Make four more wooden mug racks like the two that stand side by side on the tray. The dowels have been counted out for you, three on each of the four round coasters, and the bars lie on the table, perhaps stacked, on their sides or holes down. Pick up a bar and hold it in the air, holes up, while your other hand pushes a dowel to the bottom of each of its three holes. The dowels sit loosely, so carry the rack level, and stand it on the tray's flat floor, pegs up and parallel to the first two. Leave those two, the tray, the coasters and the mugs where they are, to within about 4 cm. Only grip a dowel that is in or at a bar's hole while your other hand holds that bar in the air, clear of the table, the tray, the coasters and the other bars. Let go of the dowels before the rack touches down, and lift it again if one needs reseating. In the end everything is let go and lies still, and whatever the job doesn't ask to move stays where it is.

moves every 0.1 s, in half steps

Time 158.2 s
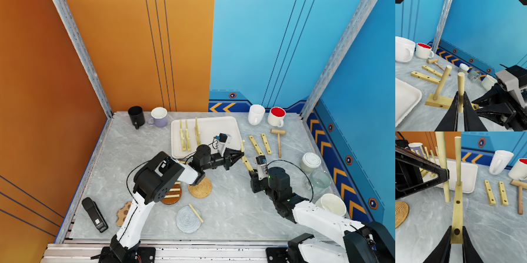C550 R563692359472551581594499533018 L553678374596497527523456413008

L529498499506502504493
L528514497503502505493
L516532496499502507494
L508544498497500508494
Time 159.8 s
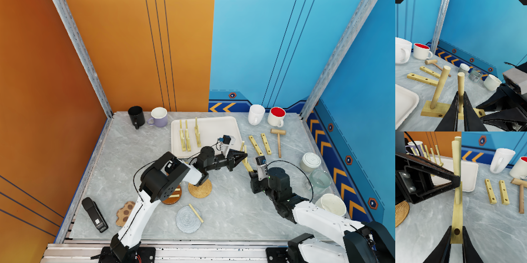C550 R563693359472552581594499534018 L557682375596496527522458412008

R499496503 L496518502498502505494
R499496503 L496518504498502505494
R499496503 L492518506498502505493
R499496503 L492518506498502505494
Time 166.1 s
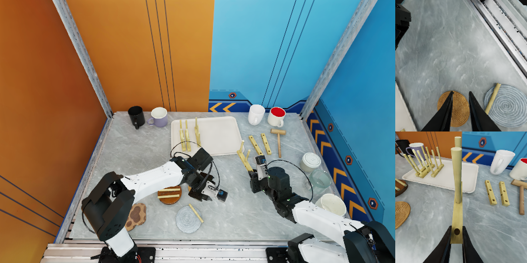C550 R562692359471551581594499534018 L518695330548587492449520416028

L434518439513528554500
L435518445514528551500
L448508463511520539500
L453506472509518536500
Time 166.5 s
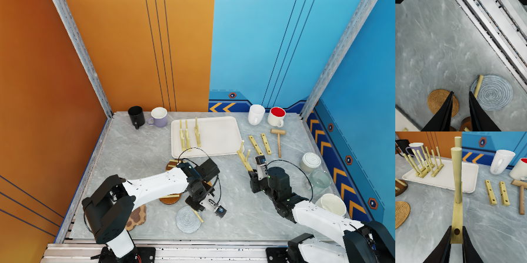C550 R562692359471551581594499534018 L512699323528596494435514425028

L457504477508516534500
L461506475507518532500
L467504479504514527500
L468508480502510526500
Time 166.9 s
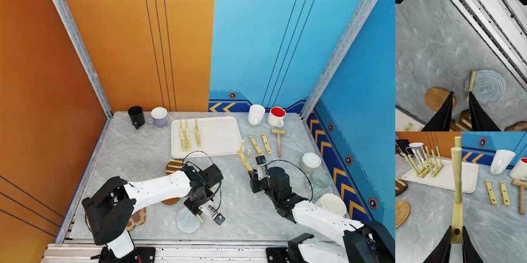C550 R562692359471551581594499534018 L508700321517599498429510430028

L469508482501510524500
L470510481500510527500
L470512481500512527500
L470512479500512527500
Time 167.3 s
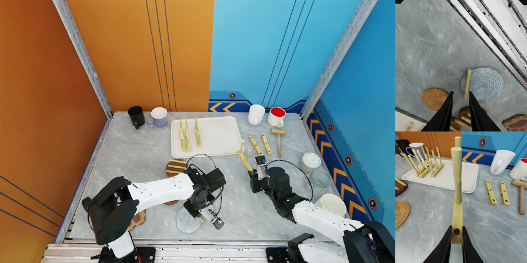C550 R562692359471551581594499534018 L507701319509600500426507434028

L470508481499510525500
L474504484498506519500
L478502487496504515500
L481500489495504512500
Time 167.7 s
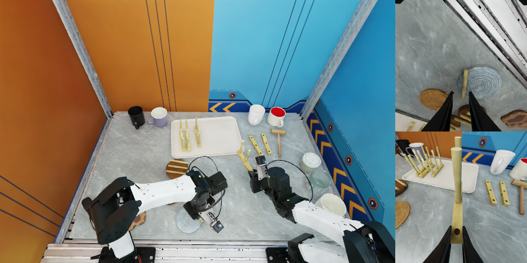C550 R562692359471551581594499534018 L506702319504600502424505436028

L480500487495502512500
L482500487495502512500
L483500488494502510500
L489500492495502507500
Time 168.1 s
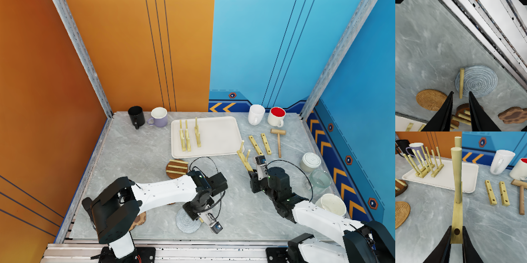C550 R562692359471551581594499534018 L504702317500600501423501436028

L493498495
L496498497
hold
hold
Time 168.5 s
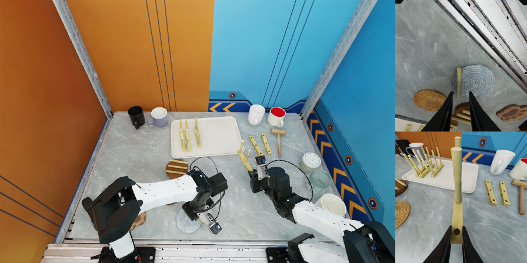C550 R562692359471551581594499534018 L503702317498600500423499437028

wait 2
L504516503502502499500
L505530502
L506540504
L501540502501502502500
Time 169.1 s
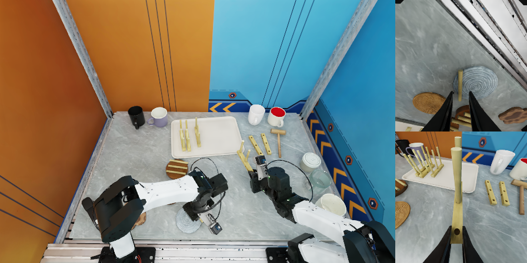C550 R562692359471551581594499534018 L504705317498600500422498437028

L501536502
L501530502
L498530501
L497530499
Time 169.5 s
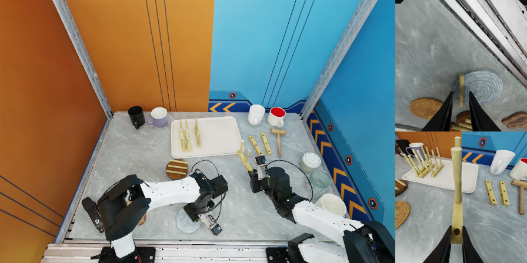C550 R562692359471551581594499534018 L504708318498600499422498437028

L497530499503502501500
L498530501
L497526499
L496520500
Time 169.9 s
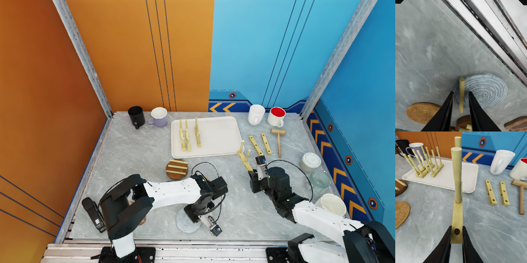C550 R562692359471551581594499534018 L504711318498600500422499438028

L496514500
L496512500
L495512498
L493512499
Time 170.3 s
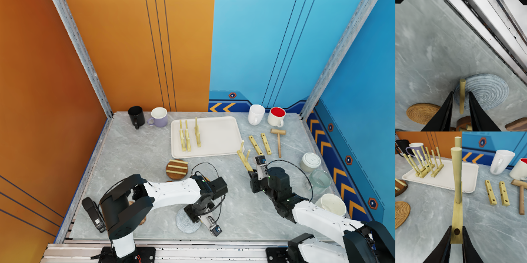C550 R562692359471551581594499534018 L504711318499600500422499438028

L495510498
L497506499
hold
hold
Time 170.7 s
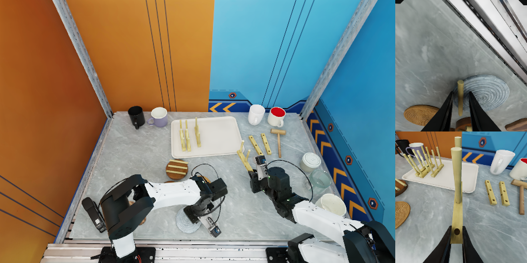C550 R562692359471551581594499534018 L504712318498600501421499438028

hold
hold
L500502500500500500472
L500502500500500500472
L500502500500500500489
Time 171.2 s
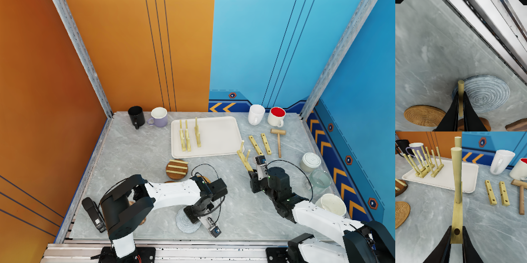C550 R562692359471551581594499534018 L504712317498600501421499438008

L500502500500500500494
L500502500500500500494
L500502500500500500494
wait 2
L504474504492492488494
L510448511484484477494
L522432518477478467494
L532418529475474459494
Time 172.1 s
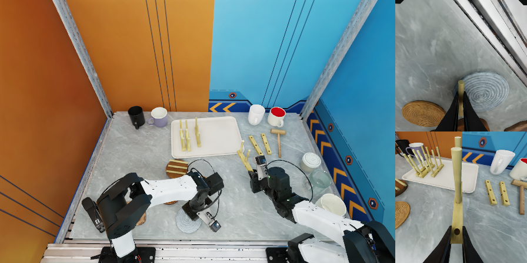C550 R562692359471551581594499534018 L504711319503600496425499434008

L548416534472474454494
L553420534471476452494
L553426534470476453494
L555430533468476454494
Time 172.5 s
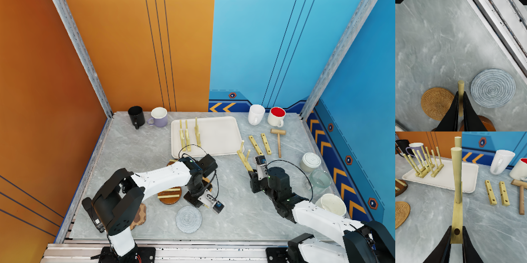C550 R562692359471551581594499534018 L510701328527595486437507423008

L555434535468474454494
L556436537466474454494
L558434540467474452494
L561430546469472451494
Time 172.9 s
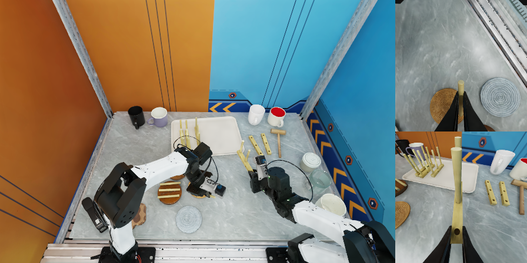C550 R562692359471551581594499534018 L516696334546586478449505414008

L562428547470472450494
L563424549470472448494
L564422551470472448494
L563420554471472447494
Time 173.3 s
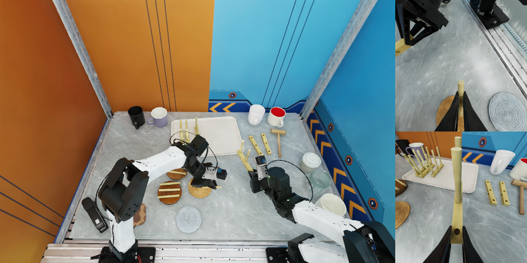C550 R562692359471551581594499534018 L523691340564572475464500407008

L562418556471472447494
L561414559473472446494
L560414562473472446494
L556414562473474446494
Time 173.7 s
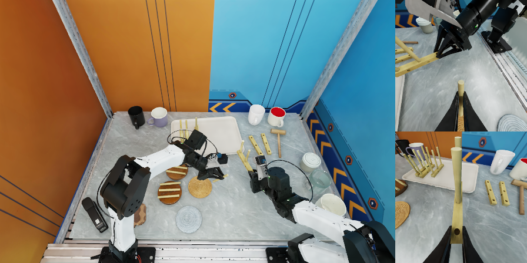C550 R562692359471551581594499534018 L531684348581554479478495403008

L552420559471474447494
L550424560472474449494
L549424558474474448494
L548420561476474447494
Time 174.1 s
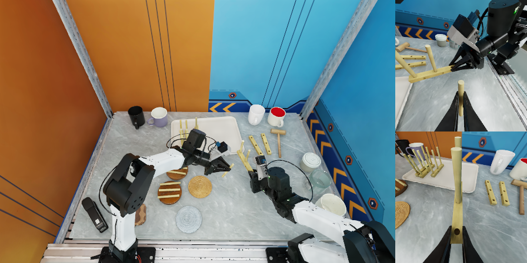C550 R562692359471551581594499534018 L538679356593535486492482402008

L547424553478474446494
L548428547479474445494
L548438534482474446494
L550444529484472445494
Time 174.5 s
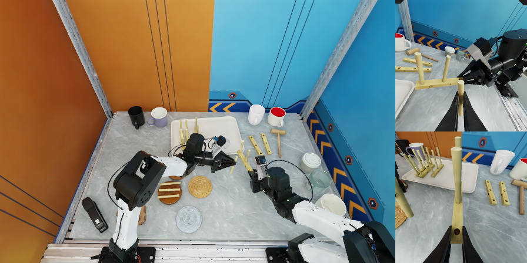C550 R562692359471551581594499534018 L544679362599515496501468405008

L548446521487472448494
L542444521492474453494
L526438521498480461494
L519438520502484468494
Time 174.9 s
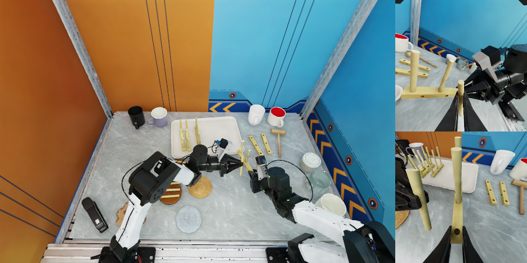C550 R562692359471551581594499534018 L551680362600501505505458409008

L516444519504486473494
L519454515504488478494
L518458513506492481494
L518456513508494485494
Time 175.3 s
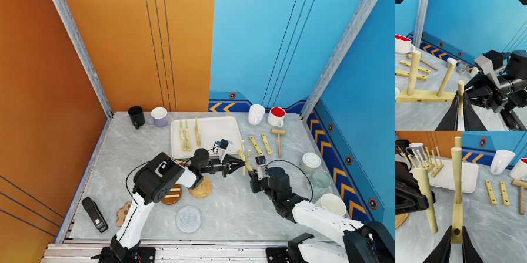C550 R562692359471551581594499534018 L553680363600496509507455411008

L517452516511494486494
L518454513512496487494
L519460511512496487494
L514464511510498488494
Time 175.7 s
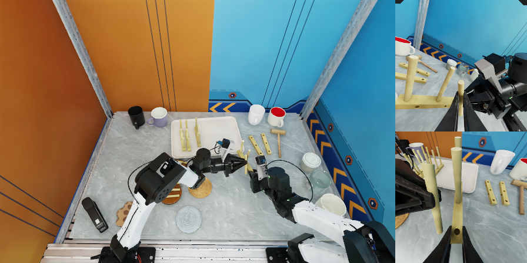C550 R562692359471551581594499534018 L555679363599495510507456411008

L510464511510498488494
L505460511510498488494
L505456511510498488494
L505456511510496488494
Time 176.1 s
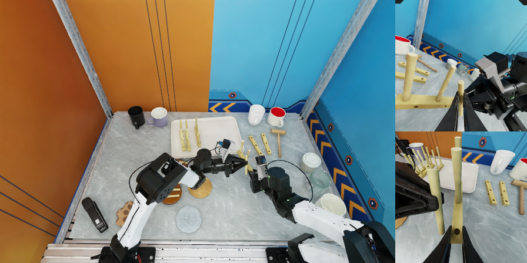C550 R562692359471551581594499534018 L555679364599495510507455411008

L504456509511498490494
L504462507511498490494
L502472504508498494494
L499482503504498496494
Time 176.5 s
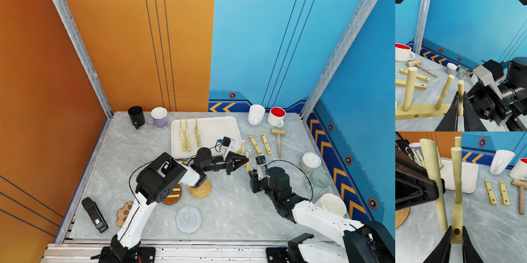C550 R562692359471551581594499534018 L556675365599491511506459409008

L498488501
L500492500
L500494500
L500494500
L500494500
L499494498
L499494498
L499496498
L500494500
L499496498
L499496498
L500496500
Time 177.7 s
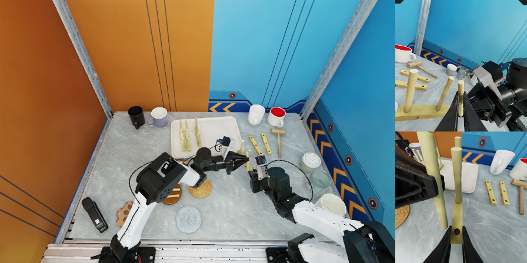C550 R562692359471551581594499534018 L556675365599490511506459409008

L500496500
hold
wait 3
L508498498501502502494
L515494499504502503494
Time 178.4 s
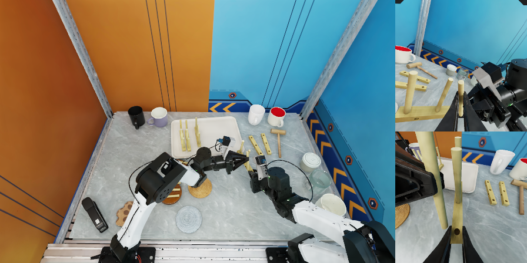C550 R562692359471551581594499534018 L556674365599489511506459409008

L525496496
L529504495
L522512491
L514522488
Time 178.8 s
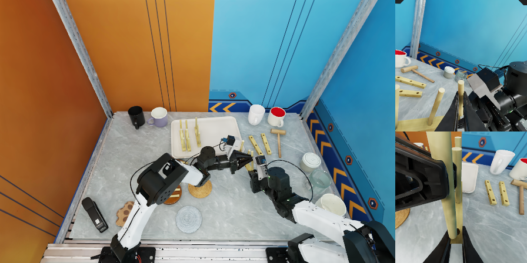C550 R562692359471551581594499534018 L560671363599488509504462408008

L506532495498498505494
L502534499496496506494
L498540501496496506494
L498548501496498506494
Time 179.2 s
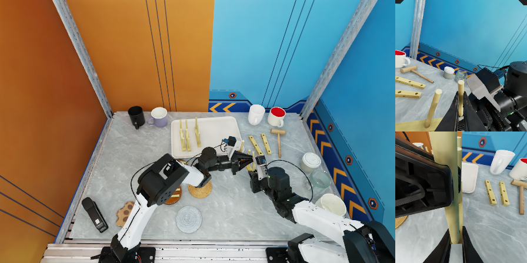C550 R562692359471551581594499534018 L561671363599488510505462408008

L498556501496498506494
L498564501496498506494
L497568499496498506494
L497574499495500507494
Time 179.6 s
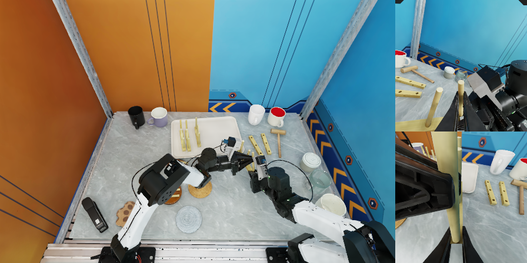C550 R562692359471551581594499534018 L561673363599488510505462407008

L497566499495500507494
L497558499496500506494
L498554501496500506494
L498550501496500506494
